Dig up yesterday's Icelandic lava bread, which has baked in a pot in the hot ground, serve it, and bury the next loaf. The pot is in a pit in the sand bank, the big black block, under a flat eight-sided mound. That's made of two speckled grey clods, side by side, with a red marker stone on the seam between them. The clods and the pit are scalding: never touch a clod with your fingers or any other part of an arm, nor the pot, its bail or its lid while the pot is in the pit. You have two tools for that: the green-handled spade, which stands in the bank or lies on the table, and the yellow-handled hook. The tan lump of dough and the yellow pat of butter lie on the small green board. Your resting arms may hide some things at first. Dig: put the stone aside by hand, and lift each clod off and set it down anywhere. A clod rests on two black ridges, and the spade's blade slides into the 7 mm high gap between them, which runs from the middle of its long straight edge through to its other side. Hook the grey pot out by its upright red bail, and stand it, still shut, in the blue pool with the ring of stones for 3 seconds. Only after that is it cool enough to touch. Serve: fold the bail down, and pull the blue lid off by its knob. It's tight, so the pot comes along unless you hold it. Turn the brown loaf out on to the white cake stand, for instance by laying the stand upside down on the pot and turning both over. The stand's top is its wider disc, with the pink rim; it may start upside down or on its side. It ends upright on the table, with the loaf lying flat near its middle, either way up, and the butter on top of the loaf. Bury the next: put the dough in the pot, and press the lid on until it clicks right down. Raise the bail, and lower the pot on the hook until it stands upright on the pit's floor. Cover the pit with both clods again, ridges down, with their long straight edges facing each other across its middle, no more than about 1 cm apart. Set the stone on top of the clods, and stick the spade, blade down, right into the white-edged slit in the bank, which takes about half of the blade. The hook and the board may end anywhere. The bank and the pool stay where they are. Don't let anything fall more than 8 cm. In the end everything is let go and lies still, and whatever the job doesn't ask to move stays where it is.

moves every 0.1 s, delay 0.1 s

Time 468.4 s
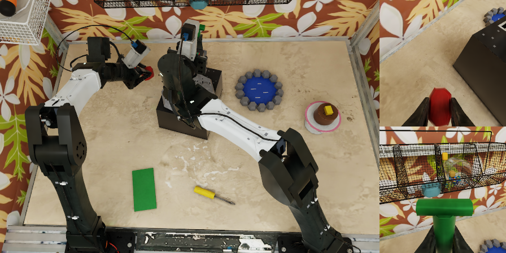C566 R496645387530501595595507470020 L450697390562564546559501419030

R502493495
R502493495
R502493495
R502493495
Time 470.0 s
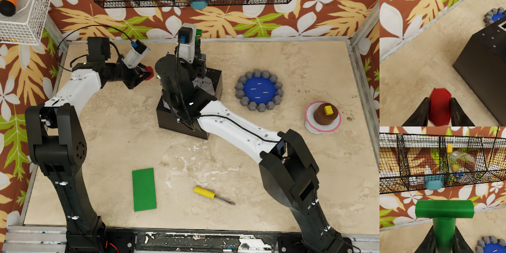C566 R495648386528505596596502471020 L450697390562564546559501419030

R499502505499505501490
R496508506500503502490
R494514507502501504490
R493516507504500506490
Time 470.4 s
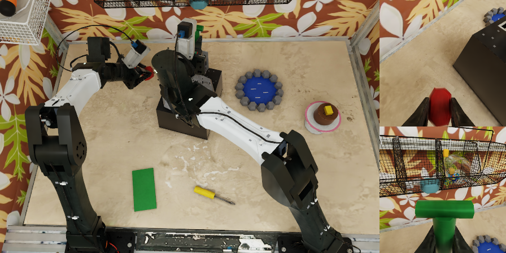C566 R496645386532506595595499468020 L450697390562564546559501419030

R493518506504500506490
R494522506504500506490
R494524505503500505490
R495526505502500505490
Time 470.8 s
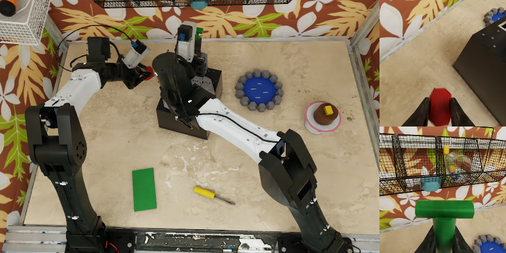C566 R495647386532504595595502468020 L450697390562564546559501419030

R495529506501500503490
R496531507
R497533507499500500490
R498536506497500499490
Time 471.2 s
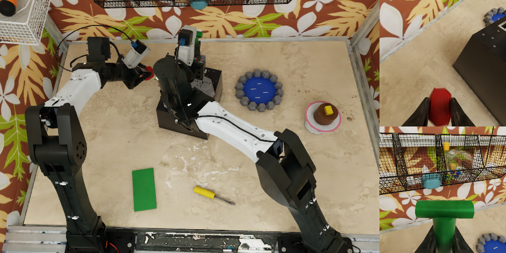C566 R494650386531504595595505469020 L450697390562564546559501419030

R499532506497501498490
R499529506497501498490
R499528507497501498490
R499527506497501498490
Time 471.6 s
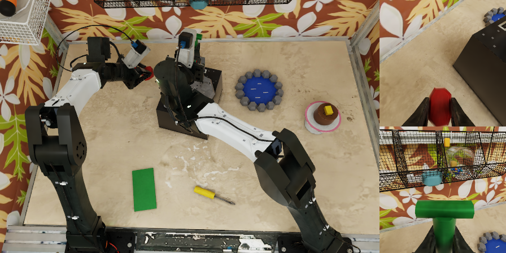C566 R494652386531504595595505469020 L450697390562564546559501419030

R499527506497501498490
R500526506497501498490
R500523505498501498490
R500512503
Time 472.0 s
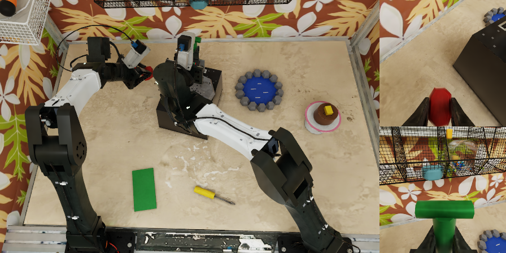C566 R493657386531505595595502469020 L450697390562564546559501419030

hold
R502497501
R502497501
R501497501
R501497501
R501497501
R501497501
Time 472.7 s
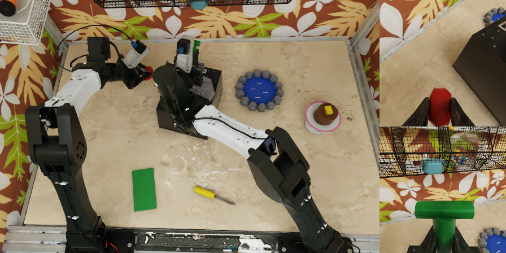C566 R493659387531506595595501469020 L450697390562564546559501419030

R501497501
R501497501
R501497500
R501497500500500501540
R501497500500500501540
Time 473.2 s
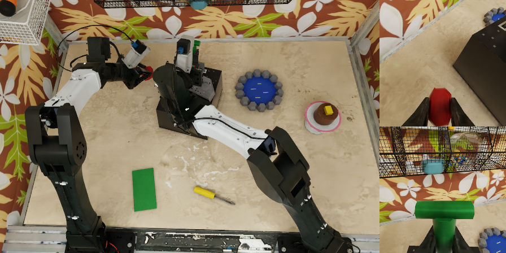C566 R493659387531506595595501469023 L450697390562564546559501419030

R501497501500500501533
R499497500
R498498500
R497497500
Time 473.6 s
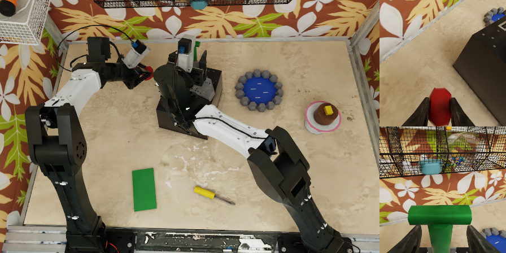C566 R494659387532506594595501468059 L450697390562564546559501419030

R497497500
R497497500
R498499500
R498497488500501500500
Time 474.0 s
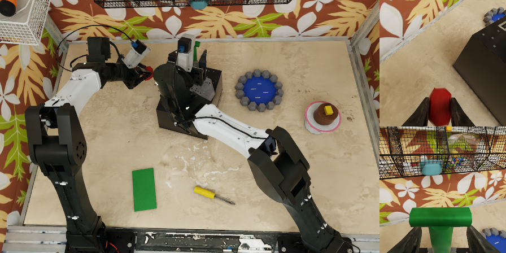C566 R494659387532506594595501468059 L450697390562564546559501419030

R499494476499503499500
R499487468499502499500 L499489500500498500490
R497479462499500499500 L497478500500495499490
R503466466501499502500 L499465497498494499490
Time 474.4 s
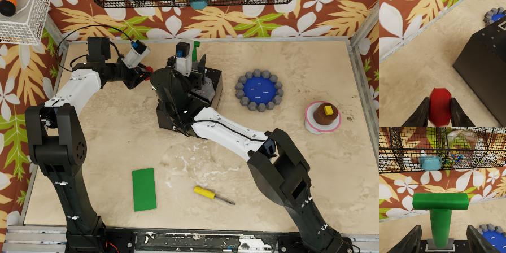C566 R493660382533507594594498467059 L450697390562564546559500419030

R512459472502499503500 L501452495497494500490
R527457475499499501500 L512434497500491502490
R536458476495497498500 L524422499504487504490
R550472479489494493500 L538425491505483504490
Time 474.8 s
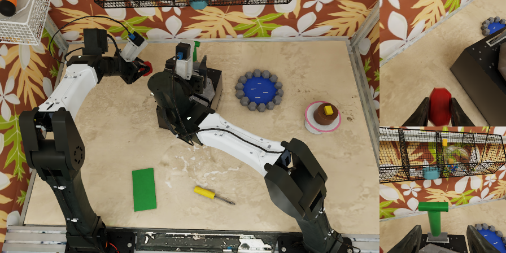C566 R495649374530508595595500470059 L452685389559565547563498423029

R561486484483492490500 L545431485506479502490
R570508489477491488500 L546445477506475499490
R570524491474491488500 L543458473507472496490
R566538488471491490500 L539470470509471492490
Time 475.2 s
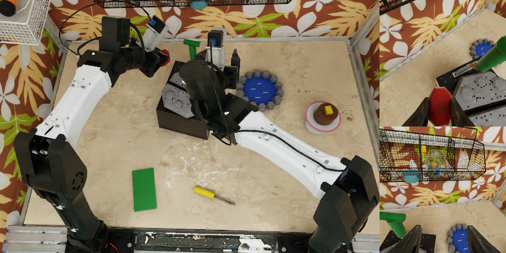C566 R515640369527519595596491475059 L471665380552563557572504431029

R563546486469491492500 L538473471512472488490
R561547482468491494500 L526488475510479490490
R561547478467491496500 L517500480507487494490
R559545472466491500500 L505507494503491497490
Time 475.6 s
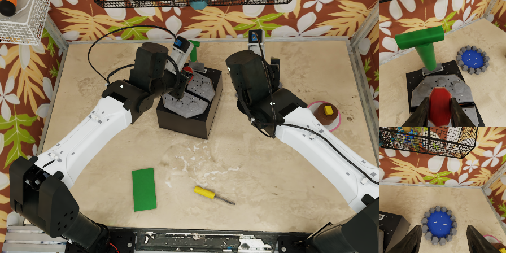C566 R542652366525546585596478483059 L488665362547560565581501441030

R557544468466492504500 L496511505501493500490
R555542463465493511500 L496510510501494501490
R552541459464493516500 L497515510501495502490
R547530469472495520500 L497514510501496501490
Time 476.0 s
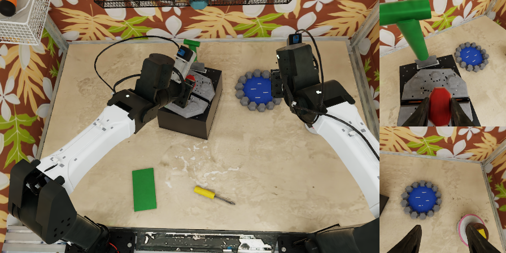C566 R561663360521569569598481488059 L488668360544561565582501443030

R541516480481496523500 L498513510501496501490
R530510491490499517500 L499507510502496501490
R524513496494501511500 L499502511503496500490
R509516497495499505500 L499501511503496500490
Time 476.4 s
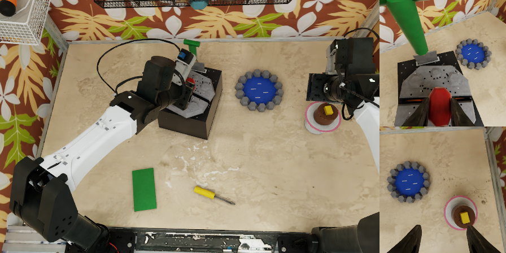C566 R580668353511583555599498484059 L487671360543563565583501444030

R499513498496497503500 L498501511502496500490
R496510497497496502500 L499502508502497500490
R497509497498497501500 L499500506
R498509497498497501500 L500496504
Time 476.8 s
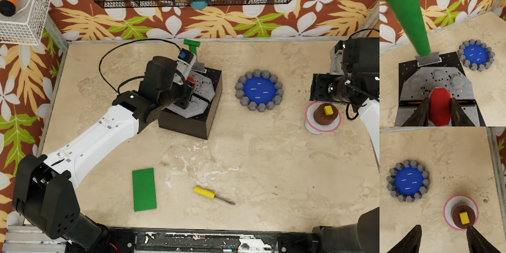C566 R580669353508584553599501484059 L487673362542562566584502446030

R499509497497498500500 L500497502
R499507498
R500504499
R500503499
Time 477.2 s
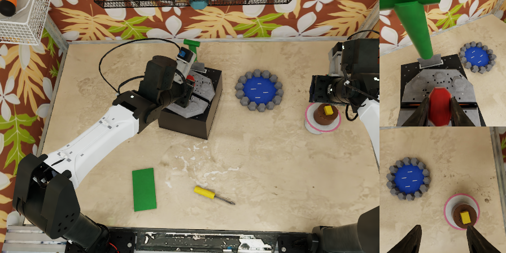C566 R580671353507585552599501486059 L487672363541561568585502447030

R500502499
R500502499
R500502499
hold
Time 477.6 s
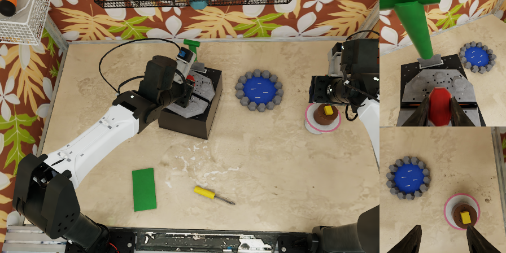C566 R580671353507585552599501486059 L487672363541561568585502447030

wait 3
L500503500499500500490
L499507500498500501490
L498511501497500501490
L498514501497499501490
L498511500497499501490
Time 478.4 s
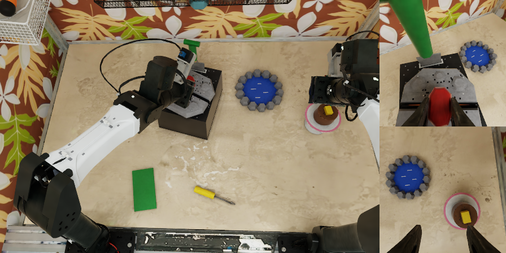C566 R580672353507586551599501486059 L487674363541562567585502447030

L497507500
L497504500
L497504500
L497504500
L497504499
L497504500
L497504500
L498504499
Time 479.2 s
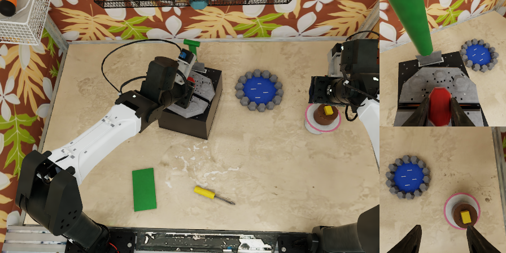C566 R580672353507586551599501486059 L487675363540563566585502447030

L499503499
L500502498
L500502498
L500502499
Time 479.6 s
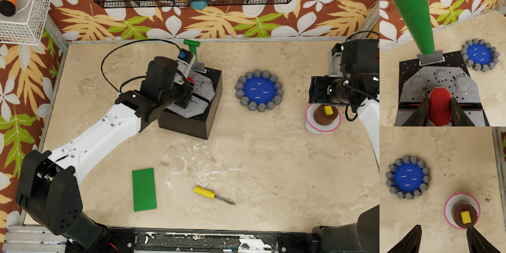C566 R580672353507586551599501486059 L487675363540564566585502447030

hold
hold
L500501499500500500528
L500501499500500500528
L500501499500500500524
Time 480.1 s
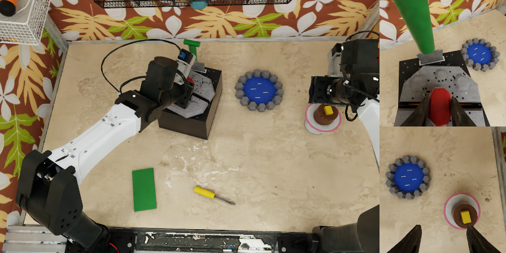C566 R580672353507586551599501486059 L487675363540564566585502447055

hold
hold
hold
L499488498503501499500
L498476496505501497500
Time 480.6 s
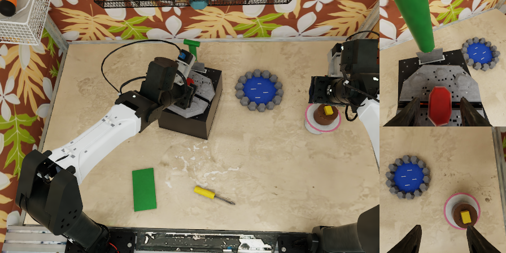C566 R580672353507586551599501486059 L486676363539564566585502447056

L496463493508500496500
L494451491510500495500
L492445487512500494500
L491448484511500494500
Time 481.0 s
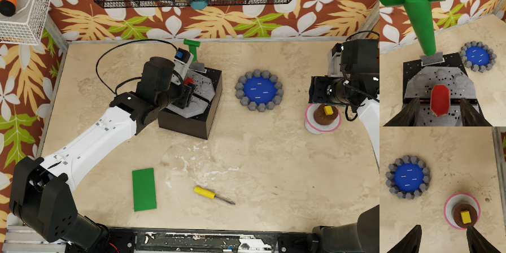C566 R580672353507586551599501486059 L485667361542559569585502448056

L490455481510500495500
L490459481509501495500
L493470487507501496500
L497479492505501498500
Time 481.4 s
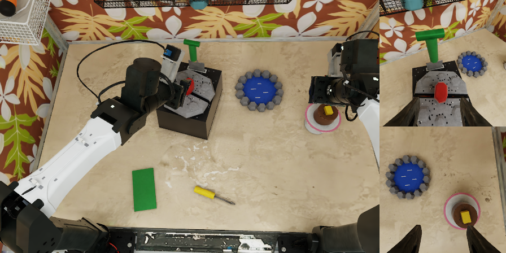C566 R580672353507586551599501486059 L482658357544552573585501448056

L499488497503500499500
L499492498
L499492498
L500492498
L500492498
L500492498
L499493499
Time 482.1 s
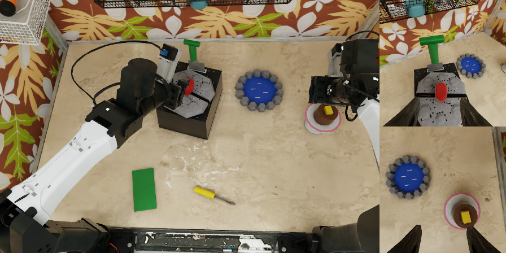C566 R580672353507586551599501486059 L482655356545550574585501448056

L500495499
L500498500
hold
hold
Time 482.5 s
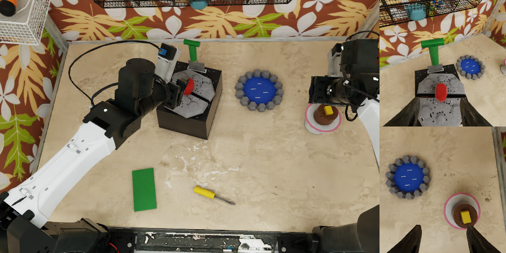C566 R580672353507586551599501486059 L482654355545549575585501448056

hold
hold
hold
hold
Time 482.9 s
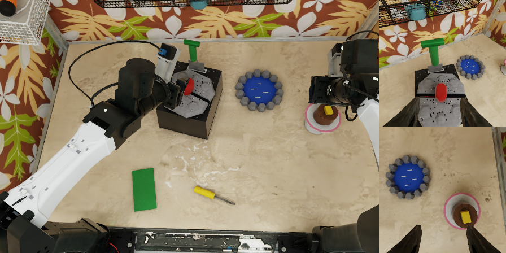C566 R580672353507586551599501486059 L482654355545549575585501448056

hold
hold
hold
hold
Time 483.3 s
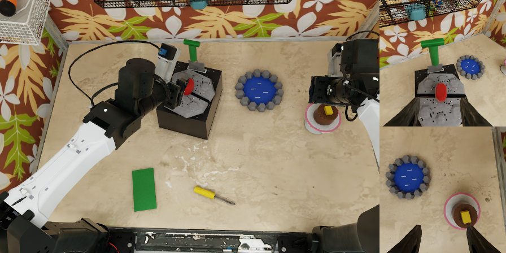C566 R580672353507586551599501486059 L482654355545549575585501448056

hold
hold
hold
hold
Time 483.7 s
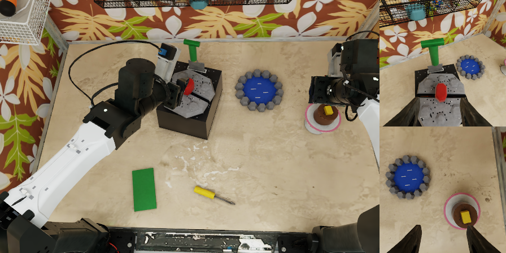C566 R580672353507586551599501486059 L482654355545549575585501448056

done
